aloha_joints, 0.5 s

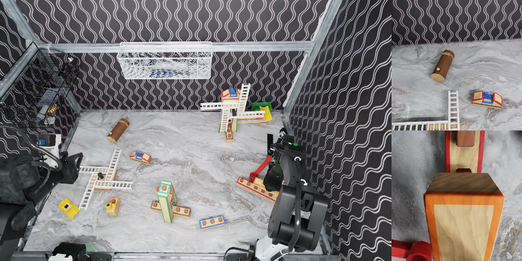R joints -17 92 67 -65 -1 101, 264 -389 95, -1 1 -100, -87 49 1, 31. L joints 1 42 62 -45 1 0, 251 280 338, 90 -9 -43, -9 -100 1, 45. Camera -101 -108 914, 62 1 -79, 1 -100 -1
[0.021, 0.725, 1.075, -0.786, 0.016, 0.003, 0.48, -0.304, 1.601, 1.177, -1.139, -0.010, 1.771, 0.33]

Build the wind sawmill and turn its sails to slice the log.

[0.021, 0.725, 1.075, -0.786, 0.016, 0.003, 0.48, -0.306, 1.589, 1.166, -1.137, -0.005, 1.771, 0.00]
